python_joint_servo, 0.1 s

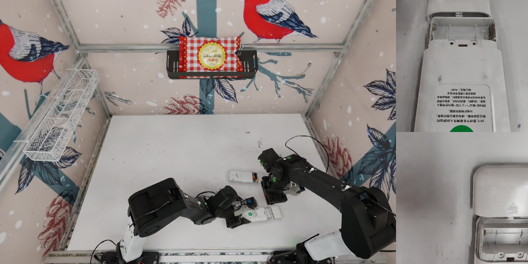R joints 23 85 53 -59 0 108, 214 -217 65, -2 0 -100, -100 -8 2, 44. L joints -63 113 47 27 18 13, 165 -127 17, 6 -79 -60, -100 -8 1, 54. Camera -126 70 885, 64 -1 -77, -1 -100 0
right.servo_j([0.397, 1.479, 0.923, -1.029, 0.000, 1.881])
right.gripper.move(0.044)
left.servo_j([-1.093, 1.975, 0.825, 0.468, 0.318, 0.233])
left.gripper.move(0.054)

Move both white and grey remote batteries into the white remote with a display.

right.servo_j([0.434, 1.389, 0.865, -1.043, 0.003, 1.923])
right.gripper.move(0.039)
left.gripper.move(0.042)
